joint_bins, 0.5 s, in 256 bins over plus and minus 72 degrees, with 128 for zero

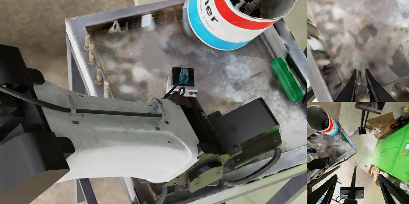R joints -12 76 98 -83 -6 -12, 276 -270 302, 48 0 -88, 2 -100 1, 95. L joints -48 108 65 -33 -22 -61, 295 -9 15, 42 9 -90, 25 -97 2, 22. Camera -7 16 692, 49 3 -87, 27 -96 12

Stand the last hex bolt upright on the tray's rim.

128 128 128 128 128 128 255 130 125 139 115 133 130 59
